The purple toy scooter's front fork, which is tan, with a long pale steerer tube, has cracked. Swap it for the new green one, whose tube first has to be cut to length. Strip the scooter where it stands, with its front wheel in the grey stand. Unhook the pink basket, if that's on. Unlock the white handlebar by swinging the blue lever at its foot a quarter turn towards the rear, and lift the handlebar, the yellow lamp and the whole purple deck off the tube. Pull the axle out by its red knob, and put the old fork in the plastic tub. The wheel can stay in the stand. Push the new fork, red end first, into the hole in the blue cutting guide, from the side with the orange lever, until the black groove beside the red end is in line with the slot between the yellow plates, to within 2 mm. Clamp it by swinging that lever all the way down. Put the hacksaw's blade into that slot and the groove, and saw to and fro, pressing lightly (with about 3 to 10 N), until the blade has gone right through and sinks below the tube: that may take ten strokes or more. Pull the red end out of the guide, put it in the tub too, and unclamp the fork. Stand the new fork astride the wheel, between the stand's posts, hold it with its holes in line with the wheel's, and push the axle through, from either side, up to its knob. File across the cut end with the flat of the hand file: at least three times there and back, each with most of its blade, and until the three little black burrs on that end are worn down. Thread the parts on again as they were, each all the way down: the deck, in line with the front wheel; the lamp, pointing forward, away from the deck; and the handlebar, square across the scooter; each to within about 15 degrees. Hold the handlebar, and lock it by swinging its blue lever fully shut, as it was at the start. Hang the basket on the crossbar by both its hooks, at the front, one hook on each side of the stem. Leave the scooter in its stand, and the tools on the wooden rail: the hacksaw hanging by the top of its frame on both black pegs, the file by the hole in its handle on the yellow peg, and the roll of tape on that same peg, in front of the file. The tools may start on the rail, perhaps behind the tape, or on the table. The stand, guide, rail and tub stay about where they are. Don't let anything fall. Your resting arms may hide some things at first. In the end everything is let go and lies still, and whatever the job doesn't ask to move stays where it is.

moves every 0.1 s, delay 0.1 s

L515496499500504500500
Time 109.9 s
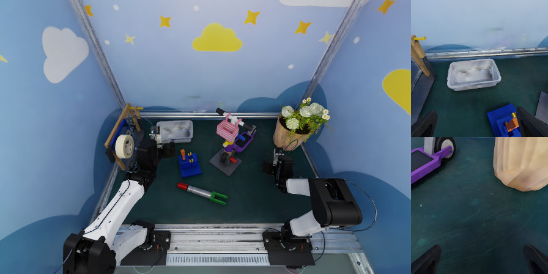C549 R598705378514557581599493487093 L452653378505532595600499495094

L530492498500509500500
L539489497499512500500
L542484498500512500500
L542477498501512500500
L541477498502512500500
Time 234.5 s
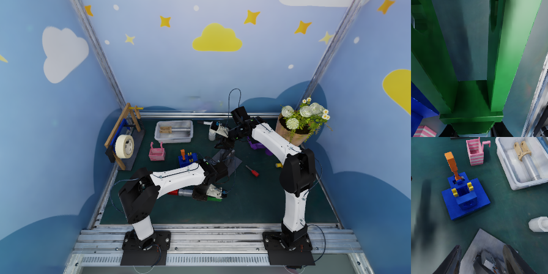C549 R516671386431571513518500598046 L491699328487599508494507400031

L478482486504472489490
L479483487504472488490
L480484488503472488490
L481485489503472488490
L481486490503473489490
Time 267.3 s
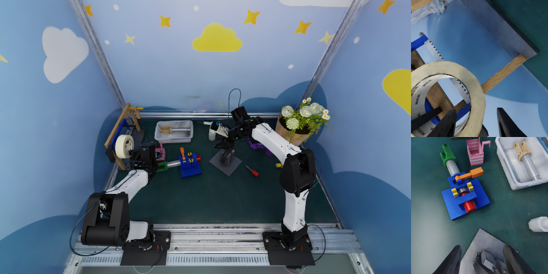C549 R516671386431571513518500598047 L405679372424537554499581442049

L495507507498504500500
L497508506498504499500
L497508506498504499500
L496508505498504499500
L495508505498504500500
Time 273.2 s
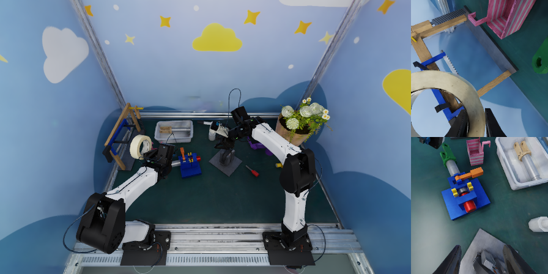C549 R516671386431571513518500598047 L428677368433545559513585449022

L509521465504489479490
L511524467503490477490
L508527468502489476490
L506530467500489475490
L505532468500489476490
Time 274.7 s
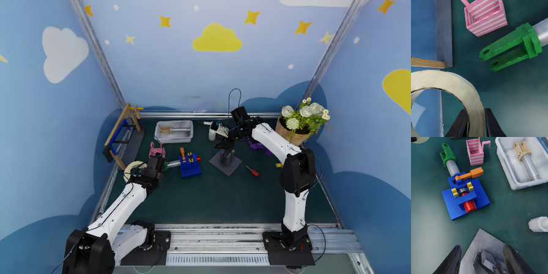C549 R516671386431571513518500598047 L431690351464575555589545498022

L495529487498489475490
L495528490498490475490
L496527492499491474490
L495527494499491474490
L494526496500491474490
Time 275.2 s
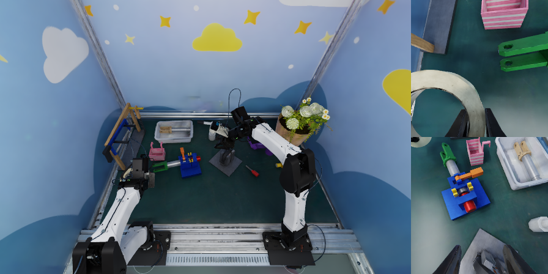C549 R516671386431571513518500598047 L423695350476581554597514522022

L492526500500492474490
L491526502499493474490
L496523502499497479490
L504523502499501485490
L509521502500504489490
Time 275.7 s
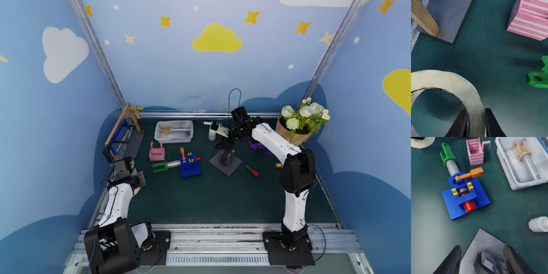C549 R516671386431571513518500598047 L415700352486583553593493535022

L508523500499504492490
L508526496497503493490
L508526493496503493490
L508523493497503494490
L508523492497503494490
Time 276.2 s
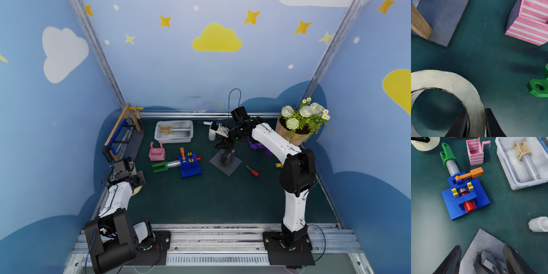C549 R516671386431571513518500598047 L415703354488583555593490535022

L509524491496504495490
L510525490495504495490
L510522490495504495490
L510519490496504495490
L510516490496504495490
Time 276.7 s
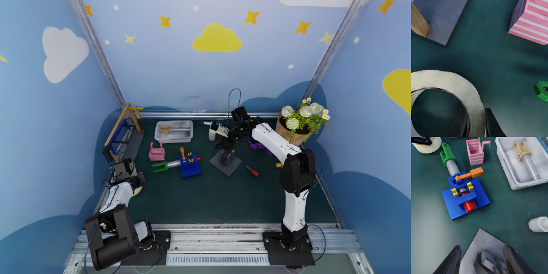C549 R516671386431571513518500598047 L415706355489582556593489535022

L510517489495504495490
L510517489495504495490
L510517488495504495490
L509515489495503496490
L507509493497502497490
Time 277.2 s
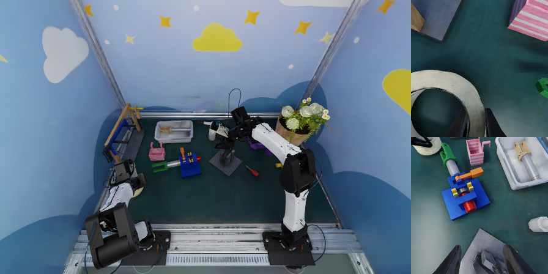C549 R516671386431571513518500598047 L416709353492584554593487533022

L504504496498502498490
L503503497
L503502497
L502502498
L502502498
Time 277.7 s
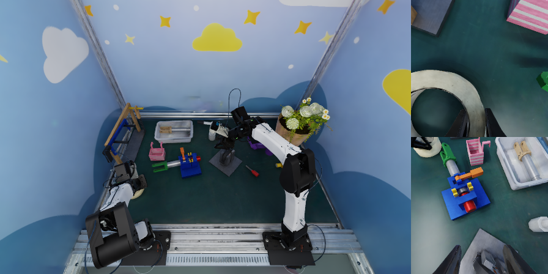C549 R516671386431571513518500598047 L417709352493584554594487532022

L502502498
L502502498
L502502498
L502502498
L502502498
L501502498
L501502498
L501502498
L501502498
L501502498
L501502498499499499529
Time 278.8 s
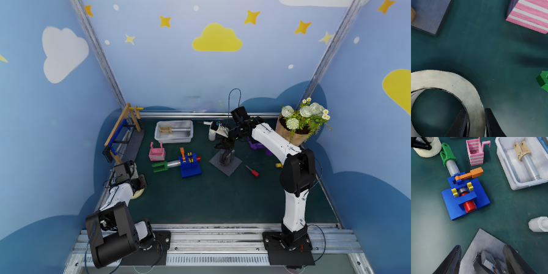C549 R516671386431571513518500598047 L417709352494584553594487532023

L501502498499499499529
L501501499499499500524
L497497502
L496496503502499503500
L496496503502499503500
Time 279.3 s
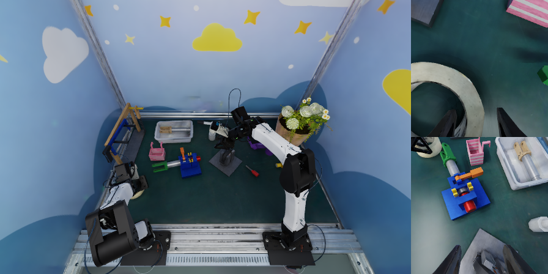C549 R516671386431571513518500598047 L418711351496586551593485533049

L496496503502500503500
L496496503502500503500
L496496503502500503500
L497497503
L498498502
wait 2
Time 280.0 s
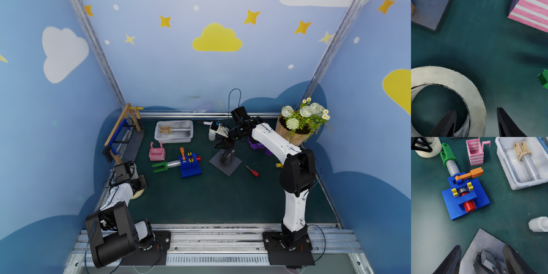C549 R516671386431571513518500598047 L417710352494585552593486533049

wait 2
L501487498
L501474497
L500460495
L498452496500502500500
L492447494498506500500
